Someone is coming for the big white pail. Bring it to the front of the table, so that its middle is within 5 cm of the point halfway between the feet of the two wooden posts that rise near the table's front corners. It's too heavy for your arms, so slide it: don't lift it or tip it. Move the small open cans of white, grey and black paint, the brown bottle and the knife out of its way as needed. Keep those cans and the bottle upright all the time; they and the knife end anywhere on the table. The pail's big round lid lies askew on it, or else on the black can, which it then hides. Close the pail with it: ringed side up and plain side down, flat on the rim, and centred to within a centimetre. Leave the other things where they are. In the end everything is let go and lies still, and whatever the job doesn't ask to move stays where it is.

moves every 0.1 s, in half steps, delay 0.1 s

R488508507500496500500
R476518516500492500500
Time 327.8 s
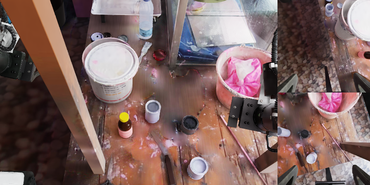C557 R571638321514587547597497477094 L421637358512586549598499478094

R448542536500484500500
R423560555500476500500
R404572573501472502500
R401576585503472503500
R396574591506472504500
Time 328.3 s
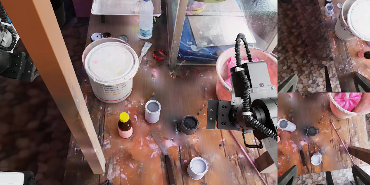C557 R558649328507589545600495493094 L421637358512586549598499478094

R392572591509470505500
R388572590509468505500
R387574589509466505500
R384576587507464506500
R383576586507464506500
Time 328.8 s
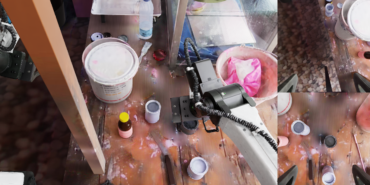C557 R538666343497589545599496513094 L421637358512586549598499478094

R386578582507464506500
R388574581507464506500
R407562574509466507500
R423552565512468508500
R447534545512474508500
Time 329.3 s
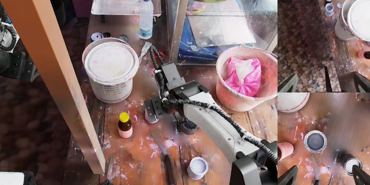C557 R520686355488591541594497534094 L421637358512586549598499478094

R461522533509478507500
R474512521507484506500
R481510512504490505500
R488512507501494502500
R491514504
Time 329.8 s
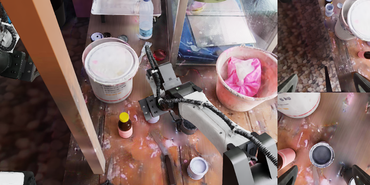C557 R515688359481588544591498542094 L421637358512586549598499478094

R492514501
R492514501
R494512500
R494506500
R496500501
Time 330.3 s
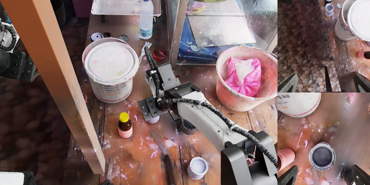C557 R515690360481588543590498543094 L421637358512586549598499478094

R496498501
hold
hold
R497516503501500502484
R494532507501500502484
R491562510500500500492
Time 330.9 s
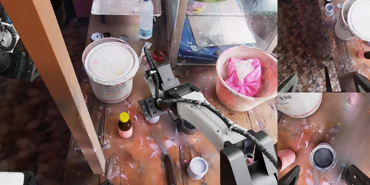C557 R514691360480588543590499544083 L421637358512586549598499478094

R491588510
R492580507
R494558507
R497522508
R497502510505500502500
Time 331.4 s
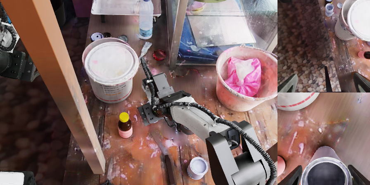C557 R513705361481589541590499545079 L421637358512586549598499478094

R501500504
R504502499
R505504496
R505504496
R505504496
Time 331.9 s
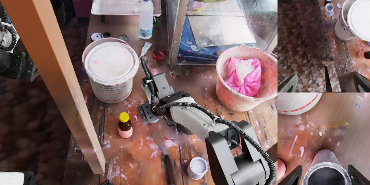C557 R512704363480588543589499545079 L421637358512586549598499478094

R505502496
R504500499
hold
hold
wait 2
R501498502500500500460
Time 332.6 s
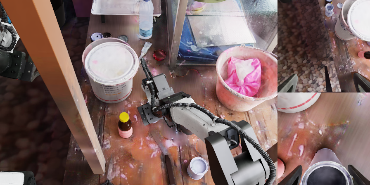C557 R512705362480588542589499545079 L421637358512586549598499478094

R500498500500500500460
R500498500500500500460
R500498500500500500460
R500498500500500500460
R500498500500500500460
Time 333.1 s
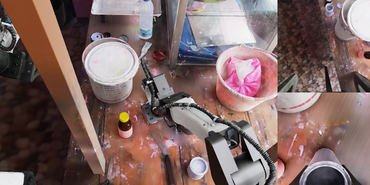C557 R512705362480588542589499545054 L421637358512586549598499478094

R500488500
R500478500
R522462513500506500490
R545446525500512500490
R584446548503522501490
R615450572505530502490
R623460580507532501490
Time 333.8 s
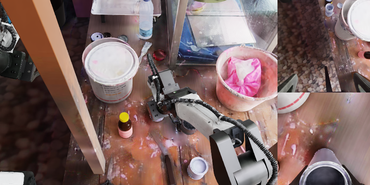C557 R520703365483589541592499539054 L421637358512586549598499478094

R615468577506530500490
R569498554504520500490
R539530532499512498490
R510538513
R501528513
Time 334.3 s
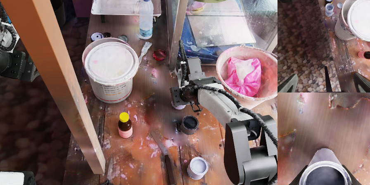C557 R539702375490589545597499523054 L421637358512586549598499478094

R500510515506502500490
R500500517509502501490
R500500515507502501490
R501498514506502500490
R499498513506502500490
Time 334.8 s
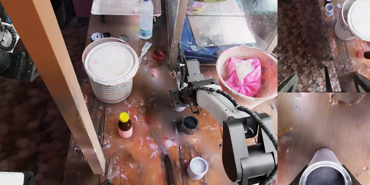C557 R539705375490589544597499523054 L421637358512586549598499478094

R499498513
R500500511
R501502508
R501504504
R503504501
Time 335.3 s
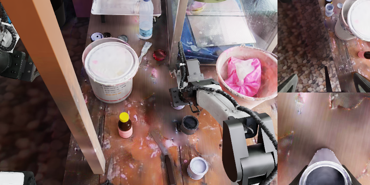C557 R539704377490588546597499523054 L421637358512586549598499478094

R502504499
hold
hold
hold
R502500499500500500540
R502500499500500500540
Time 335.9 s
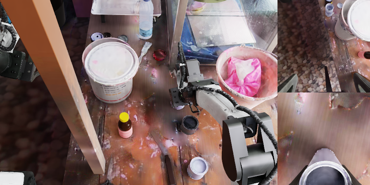C557 R539705377490588546597499523057 L421637358512586549598499478094

R501500497498500501534
R502502495
R501504493
R500504494
R500504494
R500486494
R500466494
R497420493500492500500
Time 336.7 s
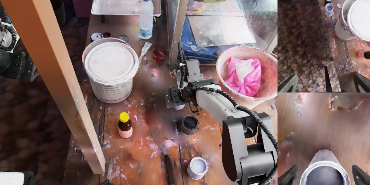C557 R539704377490588547597499523094 L421637358512586549598499478094

R492370497505486502500
R453356474508476503500
R417352443513468506500
R385372412511464506500
R362396398512462508500
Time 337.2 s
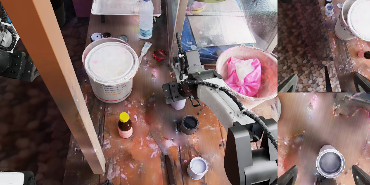C557 R533690374487587547595498530094 L421637358512586549598499478094

R365426388507464506500
R375444388504468505500
R383444396505472507500
R387436401507476508500
R403444414507478508500
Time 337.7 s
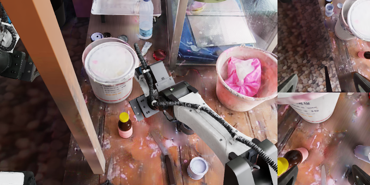C557 R504680355473585545584499554094 L421637358512586549598499478094

R419456427509482507500
R455476451509486505500
R481488473509490505500
R493478494509496507500
R493462505513498510500
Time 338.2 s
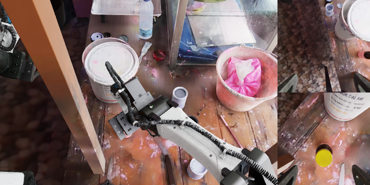C557 R491682342468586540577500564094 L421637358512586549598499478094

R492452507515498511500
R492454507514498509500
R495456504513498510500
R498454505512498508500
R498460505512498508500
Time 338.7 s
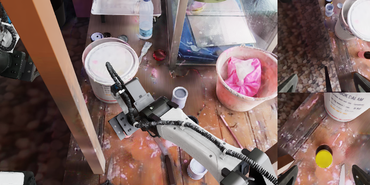C557 R490681342466585541577500564094 L421637358512586549598499478094

R497472503509498505500
R496488501
hold
R502508499
R502508499
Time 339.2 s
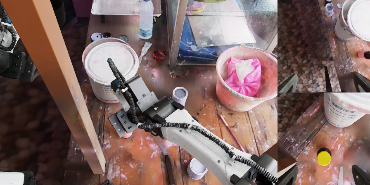C557 R490676343463581545576499565094 L421637358512586549598499478094

R502508499
R500506500
R500506500
R500506500
R500506500
R500506500
R500504500
R500504500
R500504500
R500504500
R500504500
R503504501
R501504502
R499522503497500499479
R497538503497500499479
R492576507497500499489
R487608510
R484618513
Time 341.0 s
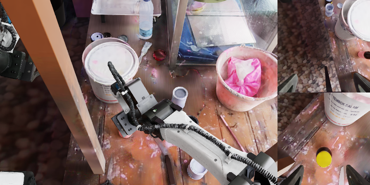C557 R490682343464582544576499565074 L421637358512586549598499478094

R481608518
R478570522507500508500
R478540522510500509500
R481514518509500507500
R486504514507500506500
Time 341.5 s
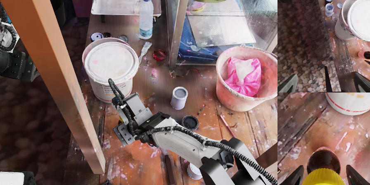C557 R489700344465584543576499565074 L421637358512586549598499478094

R490504508
R493508505
R494510502
R494510502
R496510500
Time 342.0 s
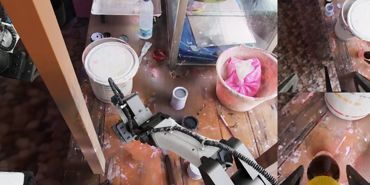C557 R488699345464582545576499565074 L421637358512586549598499478094

R497506499
hold
hold
R499502498
R501502497
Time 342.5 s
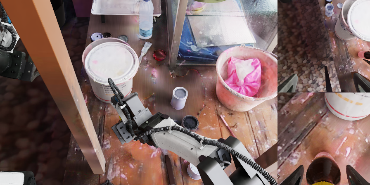C557 R488700346464582545576499565074 L421637358512586549598499478094

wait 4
R499500498500500500460
R499500498500500500460
R499500498500500500460
R500500500500500500460
R500500500500500500460
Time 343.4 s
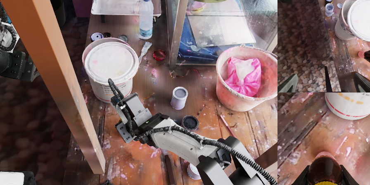C557 R488700345464582545576499565049 L421637358512586549598499478094

R500500500500500500460
R500490500
R500480500
R526464494500504500490
R552448490500508500490
R600450479500516500490
R640452472500522500490
R661454476503526503490
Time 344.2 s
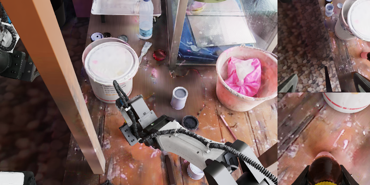C557 R495700342466583544578499562049 L421637358512586549598499478094

R659452482506526504490
R648454482509522505490
R640454483511520506490
R637456482511518506490
R636458480511516506490
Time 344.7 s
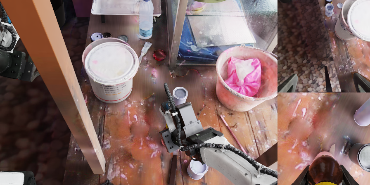C557 R529699336478585549590498544049 L421637358512586549598499478094

R636460478510514504490
R634464474509512505490
R623468472508510503490
R610474473508506503490
R567492480508498503490
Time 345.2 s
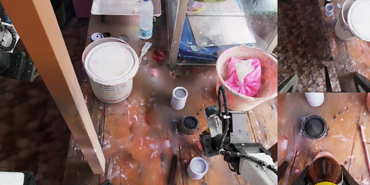C557 R561698332488584553597498525049 L421637358512586549598499478094

R533508487508492503490
R503510497508488503490
R493500509512488504490
R492500507509492505490
R493500503506494504490
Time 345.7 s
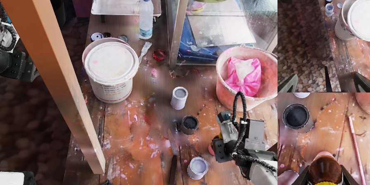C557 R568701330488583555597498524049 L421637358512586549598499478094

R494500500503494503490
R496500500501496504490
R497500497
R497500497
R495498498
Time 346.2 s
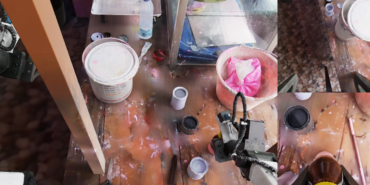C557 R568701330487582556597498525049 L421637358512586549598499478094

R495500498
R495500498
R497500497
hold
hold
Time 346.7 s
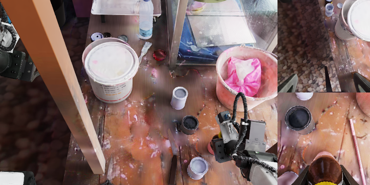C557 R567701330486581556597498526049 L421637358512586549598499478094

hold
hold
hold
hold
R499500498500500500540
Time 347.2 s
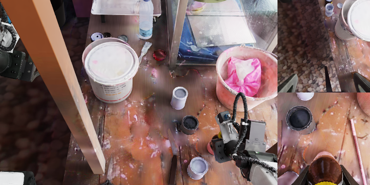C557 R567701330485581556596499527049 L421637358512586549598499478094

R499500498500500500540
R502498499500500500540
R503496503501502497508
R504494505
R506494504
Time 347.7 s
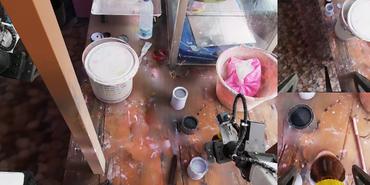C557 R567701330484582556596500527094 L421637358512586549598499478094

R506494504
R506494504
R505480502
R506464504
R504422505501500497500
R504380511501500497500
R504352509499500496500
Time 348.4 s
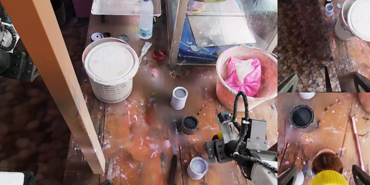C557 R567696329485582554596500527094 L421637358512586549598499478094

R500352496492500497500
R479396452481498497500
R458438416474498495500
R435504386473498496500
R432542379475502497500
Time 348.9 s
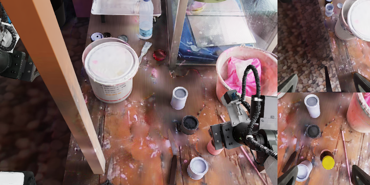C557 R563672328485583554595498530094 L421637358512586549598499478094

R442578392479508496500
R453604405479510496500
R474600441485512495500
R489586472493514494500
R498554505503514497500
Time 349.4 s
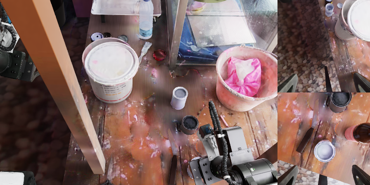C557 R550688306485591538594501534094 L421637358512586549598499478094

R497532520510510498500
R500514526511508500500
R498508522509506501500
R499504518506504500500
R499506513
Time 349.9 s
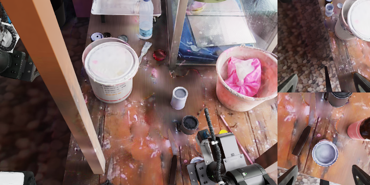C557 R550693307487591540595500530094 L421637358512586549598499478094

R500506511
R499506509
R500506506
R500504504
hold
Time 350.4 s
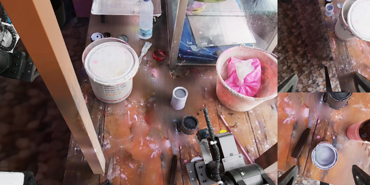C557 R550694308488590541596499529094 L421637358512586549598499478094

hold
hold
hold
hold
R500518500500500500487
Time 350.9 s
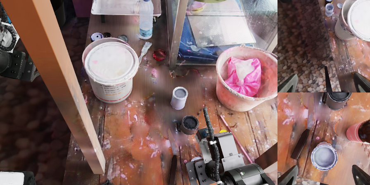C557 R550694308488590542596499529094 L421637358512586549598499478094

R499534503500500500487
R497560508500500500493
R494574517
R492560523
R491538527508500503500
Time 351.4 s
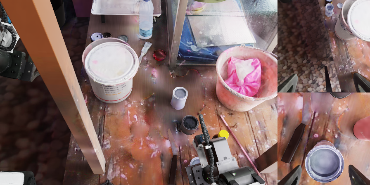C557 R550706307490592537596499529082 L421637358512586549598499478094

R490506530512500504500
R493494525510500504500
R495494515508500503500
R499496507
hold
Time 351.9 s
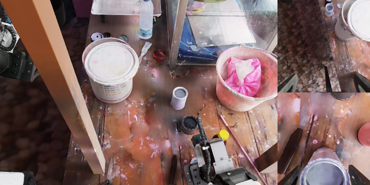C557 R549709310489591541596499529082 L421637358512586549598499478094

hold
hold
R500498500500500500460
R500498500500498500460
R500498500500498500460
